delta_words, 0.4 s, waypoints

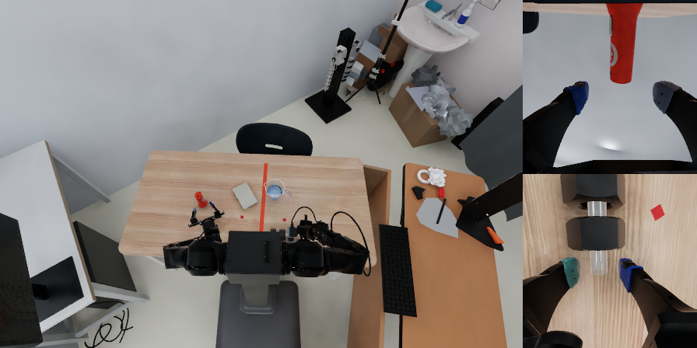R 146 1256 354, -38 90 19, 6 -18 98, 40. L -295 1190 469, -37 16 91, -93 1 -38, 70. Camera 1292, -2 88 47, 100 2 0

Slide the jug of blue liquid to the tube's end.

R left 14 up 55 away 57 tipaway 1 cw 5 tipleft 8 open 1 L open 1
